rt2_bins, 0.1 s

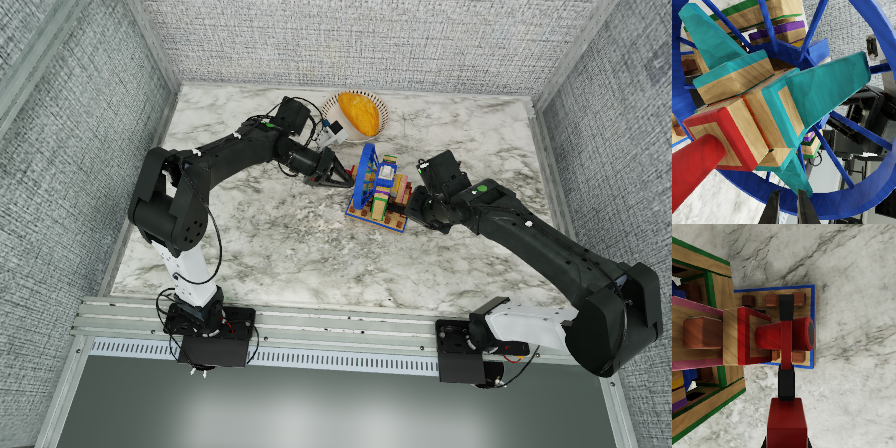R 246 -148 134, 41 22 -88, -28 -89 -35, 8. L 294 10 171, -16 -88 -45, -31 -39 87, 10. Camera -173 11 865, 46 3 -89, 6 -100 0

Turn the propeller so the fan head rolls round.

0 128 128 128 128 128 128 255 130 129 124 134 160 145 227
